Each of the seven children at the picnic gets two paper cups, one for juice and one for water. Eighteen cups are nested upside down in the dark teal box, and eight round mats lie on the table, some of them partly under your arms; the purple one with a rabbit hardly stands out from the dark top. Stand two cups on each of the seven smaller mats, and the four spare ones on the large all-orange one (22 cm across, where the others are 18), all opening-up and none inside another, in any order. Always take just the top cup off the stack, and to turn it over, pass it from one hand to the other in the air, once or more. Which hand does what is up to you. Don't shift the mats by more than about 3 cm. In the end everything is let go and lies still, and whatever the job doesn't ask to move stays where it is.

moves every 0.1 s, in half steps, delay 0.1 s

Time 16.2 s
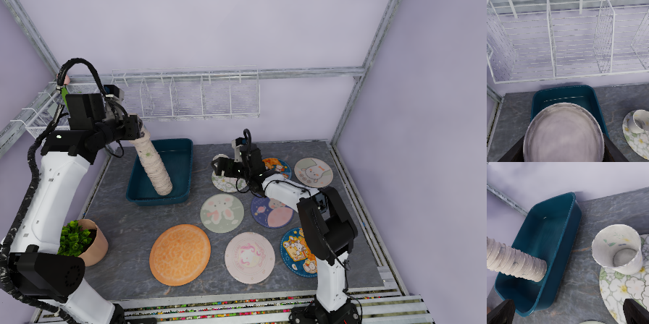C549 R480665385428540557565568534092 L413607389501546589600499500056

R511370402465498594500 L585460488501498446500
R515372401465498594500 L609484482500500430500
R517394401463500588500 L617524474496502416500
R521410399462500582500 L616526468501502408500
R517420397469498566500 L612524462507502400500
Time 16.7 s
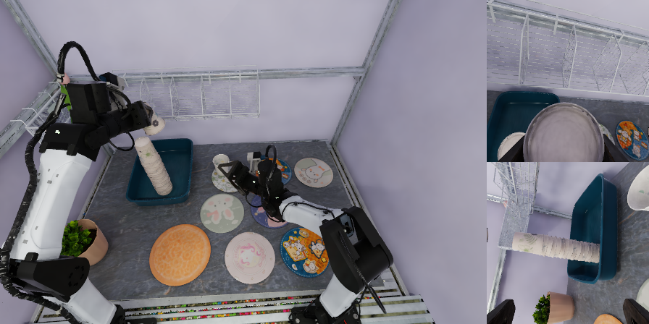C549 R484654368418518554528595511092 L429602385513542590595468501056

R513424393477494553500 L610512462513502395500
R503420410490492538500 L608518463517502393500
R501424432499494528500 L604522467518502391500
R500444462503496518500 L598528469518502389500
R501466476501498510500 L592528469518500389500
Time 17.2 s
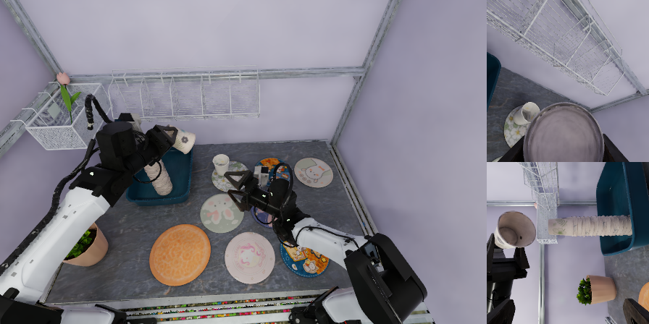C549 R487644351414502551502600499092 L451616374535524591557418500056

R501478488502498506500 L586536464515500395500
R499478488 L582540462515498401500
R499478488 L582558460508500420500
R499478490 L586578462501502440500
R499480490 L571572476496502462500
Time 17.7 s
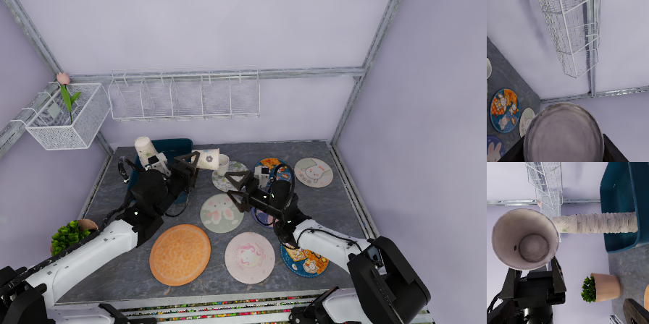C549 R487644351414502551501600498092 L468631365543504590514401498056

R500486494 L553564485493500478500
R500494496 L524528493497498484500
L510514497499498490500
L504520500496498494500
L506528498
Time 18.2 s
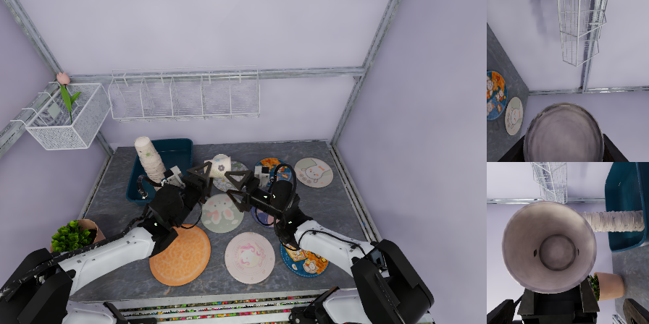C549 R487642350414500551499600499092 L475637363544498590501400498056

L508532498494500500500
L508536498492502502500
L508534498494502502500
L506522498
L504508498
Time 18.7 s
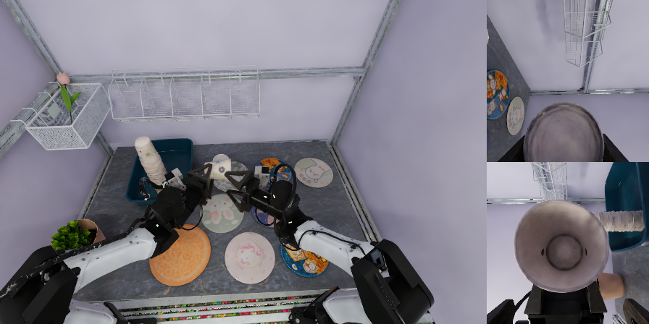C549 R487642350414500551499600499092 L476641362544500590501400500056

hold
hold
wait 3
R493496524
R488494547500498500500
R486492571
